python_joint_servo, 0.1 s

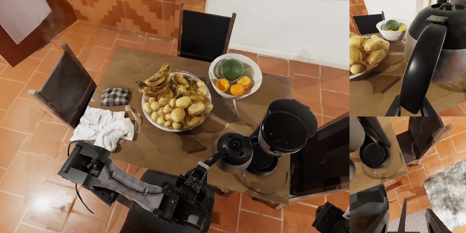R joints -13 77 100 -84 -6 -11, 278 -354 314, 48 1 -88, 0 -100 -1, 52. L joints -77 103 64 -22 -69 -60, 240 -18 154, 95 3 -31, 4 -100 0, 26. Camera 21 -54 934, 38 26 -89, 57 -82 0
right.servo_j([-0.228, 1.338, 1.742, -1.471, -0.102, -0.195])
right.gripper.move(0.052)
left.servo_j([-1.346, 1.796, 1.121, -0.389, -1.198, -1.047])
left.gripper.move(0.026)

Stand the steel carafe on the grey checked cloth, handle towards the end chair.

left.servo_j([-1.297, 1.568, 0.910, -0.252, -1.116, -0.797])
left.gripper.move(0.000)
